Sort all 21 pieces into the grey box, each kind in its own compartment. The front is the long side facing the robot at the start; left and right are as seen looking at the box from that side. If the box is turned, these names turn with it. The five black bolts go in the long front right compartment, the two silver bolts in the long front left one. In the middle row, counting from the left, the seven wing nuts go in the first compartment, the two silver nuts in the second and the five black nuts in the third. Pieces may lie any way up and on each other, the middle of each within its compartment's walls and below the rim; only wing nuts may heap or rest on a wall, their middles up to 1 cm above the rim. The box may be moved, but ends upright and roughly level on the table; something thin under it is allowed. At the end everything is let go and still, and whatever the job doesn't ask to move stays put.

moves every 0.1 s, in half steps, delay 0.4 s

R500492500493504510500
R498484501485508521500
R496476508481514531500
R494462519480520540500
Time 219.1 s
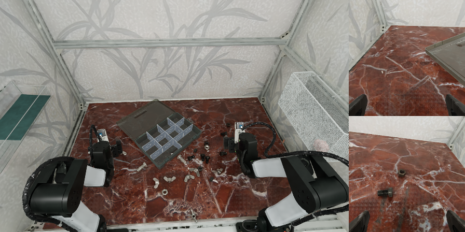C548 R577684380513541590598482494093 L418685375470534589595507530093

R493476518475524543500
R493494510468526544500
R492506506465528543485
R490512507464530542485
R492520509462532540481
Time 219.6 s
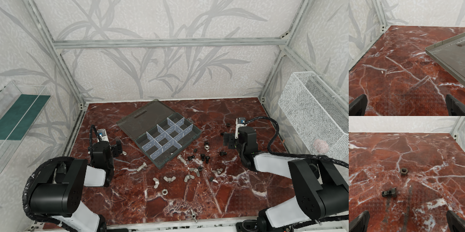C548 R576682382511551585599494490093 L418685375470534589595507530093

R492522506461534538489
R492520506461536538483
R490518507462538536488
R492518506462540533482
R491520504462540533488
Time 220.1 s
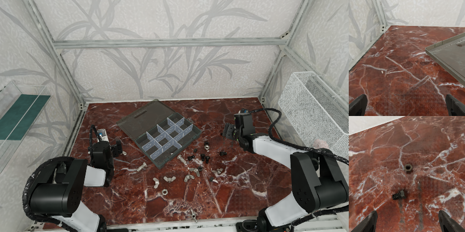C548 R573681386509568572595515474071 L418685375470534589595507530093

R493520500461542531486
R494520499460542530492
R493520498460542527500
R492522496459544525500
R493524490458544521500
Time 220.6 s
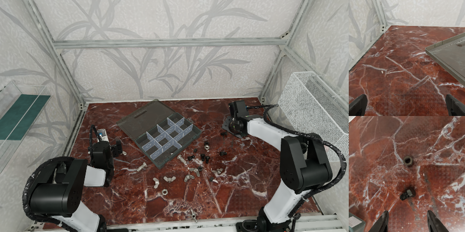C548 R571684391507583555583526450044 L418685375470534589595507530093

R495524489457544519500
R497524485456546518500
R498522484455546516500
R499524478453548514500
R500524473454546512500
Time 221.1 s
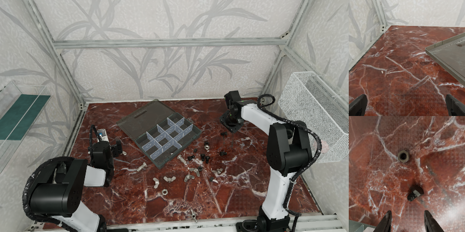C548 R568687395504593535564525427038 L418685375470534589595507530093

R502518466460534507500
R504518462468526504500
R504516462471520501500
R505518469476518501500
R506520478478518501500
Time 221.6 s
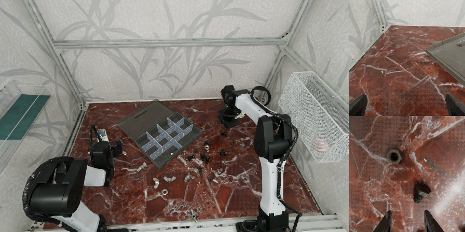C548 R567691399501599515540514410038 L418685375470534589595507530093

R508516477480514500500
R507510480484510499500
R506502481487506499500
R506500481489504498500
R507500482489504498500
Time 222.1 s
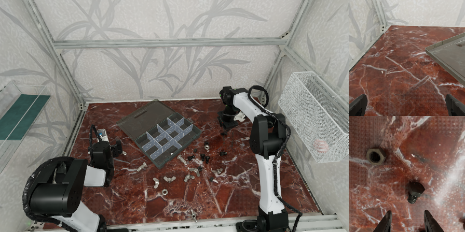C548 R566695397499600505530505405038 L418685375470534589595507530093

R507500482489502498500
R507502485492502499500
R505504486493502498500
R503504490
R501504494
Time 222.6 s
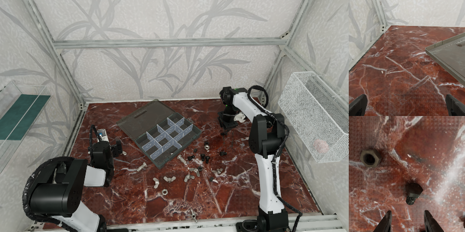C548 R566695396499600502527503404038 L418685375470534589595507530093

R500504497
hold
hold
R498504501500510500500
R498506501500522500500
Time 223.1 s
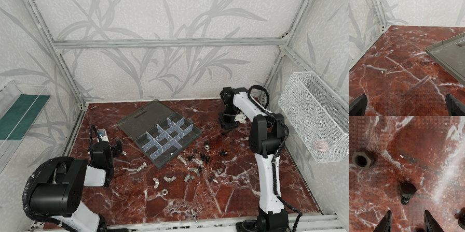C548 R567695395500600499526499404038 L418685375470534589595507530093

R498508504500532500500
R496510505500538500500
R496518505500530500500
R498522507503518500500
R499522508503510500500
R499518506
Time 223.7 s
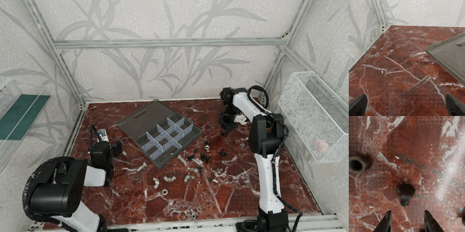C548 R567696394500600498517498401038 L418685375470534589595507530093

R498518504
R497520502
R498522501
R500522503
R500522503
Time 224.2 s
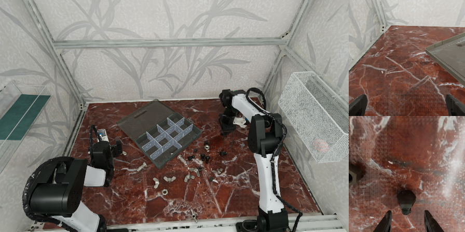C548 R567699395500600498506498400038 L418685375470534589595507530093

R500516503
R500510503
R498506501
R498504501
R498504501
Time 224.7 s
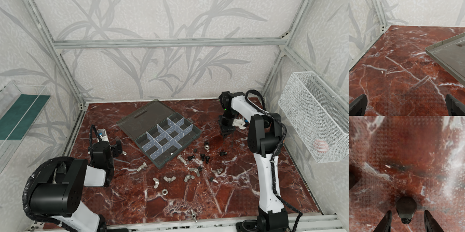C548 R567702395500600498506498400038 L418685375470534589595507530093

hold
hold
hold
hold
hold
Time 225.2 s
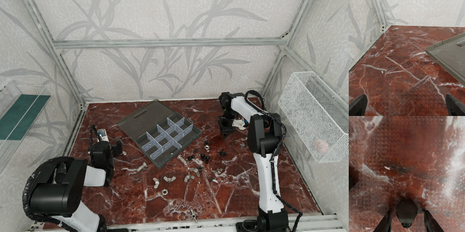C548 R567703395500600498506498400038 L418685375470534589595507530093

hold
R499500498500500500462
R499498498500500500462
R502498499500500500483
R501494502500500500488
R500470500502500499488
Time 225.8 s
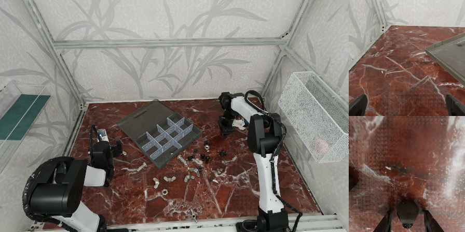C548 R567703395500600498506498400027 L418685375470534589595507530093

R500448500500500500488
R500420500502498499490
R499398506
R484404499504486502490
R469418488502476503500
